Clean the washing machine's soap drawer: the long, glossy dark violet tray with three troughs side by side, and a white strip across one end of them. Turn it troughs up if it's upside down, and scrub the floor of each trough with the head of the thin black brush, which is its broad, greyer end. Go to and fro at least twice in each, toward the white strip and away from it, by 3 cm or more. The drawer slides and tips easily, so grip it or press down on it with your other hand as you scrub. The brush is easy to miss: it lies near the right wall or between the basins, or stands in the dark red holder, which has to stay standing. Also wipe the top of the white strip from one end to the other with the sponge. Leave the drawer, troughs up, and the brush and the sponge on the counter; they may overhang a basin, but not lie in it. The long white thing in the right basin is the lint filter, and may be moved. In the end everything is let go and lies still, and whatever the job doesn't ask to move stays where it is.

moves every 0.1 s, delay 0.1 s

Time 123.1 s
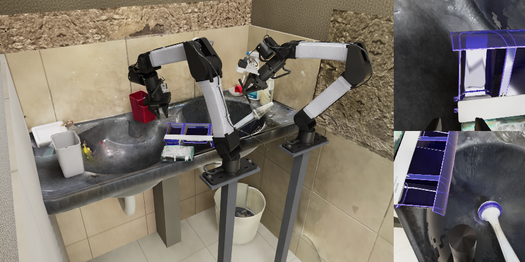C529 R548619546436577508497487599008 L463639528518596519598485486030

R540528499497489475493
R535525499496492478493
R538527500497492476493
R542529500497491473493
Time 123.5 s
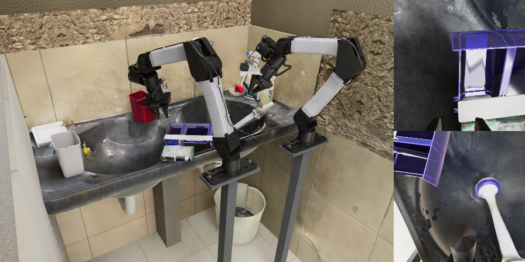C529 R556624550449586506489487599008 L463639528518596519598485486030

R538525499496493476493
R541526500496493475493
R544527500496492473493
R539524498496493477493
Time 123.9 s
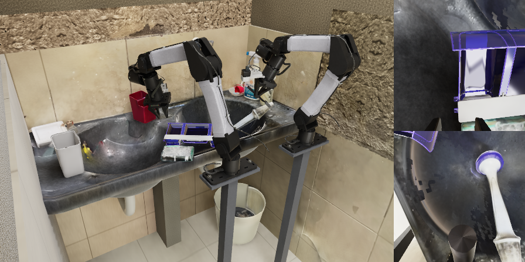C529 R564629555466594507483486598008 L463639528518596519598485486030

R542526498496493475493
R546527499496493473493
R542525496494494476493
R544528496494493474493
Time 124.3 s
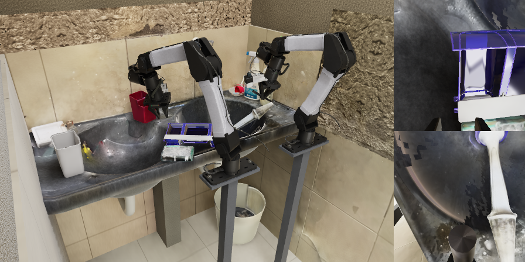C529 R573633561483598511478486596008 L463639528518596519598485486030

R548529496494493472493
R543528492493494475493
R547531493492494473493
R549532495493493472493
